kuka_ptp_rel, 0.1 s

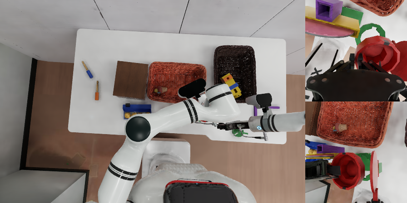R joints 85 44 -27 98 1 42 -36, 243 -180 206, -12 50 -86, 20 -84 -51, 16. L joints -102 -106 -50 -48 -94 90 82, 276 -76 214, -14 -9 -99, 47 -88 1, 6. Camera 275 115 955, 8 1 -100, 5 -100 -1

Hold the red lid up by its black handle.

R: GRIP(0.0)
L: PTP_REL {A1 0.37, A2 -0.36, A3 0.22, A4 0.03, A5 0.30, A6 -0.41, A7 0.07}
L: GRIP(0.0)
